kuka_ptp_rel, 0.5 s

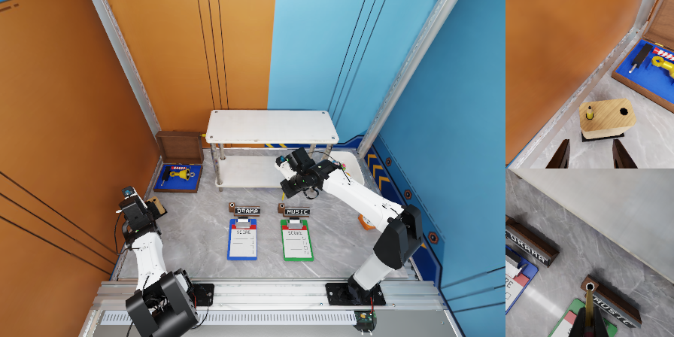R joints 35 95 87 -52 0 0, 341 -68 182, 40 27 -88, 56 -83 1, 8. L joints 35 57 31 -7 0 0, 266 491 149, 69 48 -54, 57 -82 0, 38. Camera -143 75 863, 65 -1 -76, -1 -100 1

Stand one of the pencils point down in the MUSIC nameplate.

R: PTP_REL {A1 -0.14, A2 0.47, A3 0.86, A4 -0.67, A5 -0.06, A6 -0.20}
R: GRIP(0.0)
L: GRIP(38.4)
